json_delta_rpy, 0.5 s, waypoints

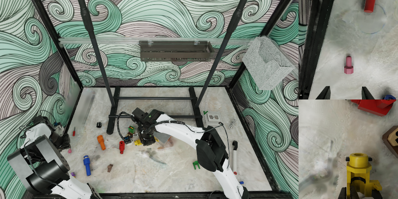R 277 96 73, -2 21 -98, 94 32 5, 3. L 248 513 64, 6 3 -100, 36 -93 -1, 39. Camera -52 74 844, 63 -1 -78, -1 -100 1

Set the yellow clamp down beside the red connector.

{"right": {"position": {"x": -15.5, "y": 17.5, "z": -23.4}, "rotation": {"roll": 1.1, "pitch": 3.3, "yaw": 10.6}, "grip": 0.00}, "left": {"position": {"x": 0.0, "y": 0.0, "z": -0.1}, "grip": 0.40}}
